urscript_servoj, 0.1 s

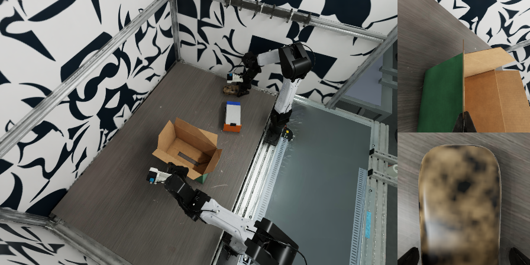R joints -40 101 56 -36 -17 -63, 279 -475 20, 30 12 -94, 40 -92 1, 90. L joints -10 73 36 10 27 -43, 357 170 170, 71 -57 -41, -8 -65 76, 3. Camera 127 384 944, 22 -45 -87, -90 -44 0
servoj([-0.7012, 1.7629, 0.9774, -0.6304, -0.2894, -1.0954]) # right
rq_move(6) # right
servoj([-0.1692, 1.2666, 0.6213, 0.1795, 0.4647, -0.7463]) # left
rq_move(248) # left

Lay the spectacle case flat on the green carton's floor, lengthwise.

servoj([-0.7018, 1.7660, 0.9780, -0.6320, -0.2917, -1.1013]) # right
rq_move(4) # right
servoj([-0.1687, 1.2874, 0.6133, 0.1850, 0.4902, -0.7570]) # left
rq_move(255) # left
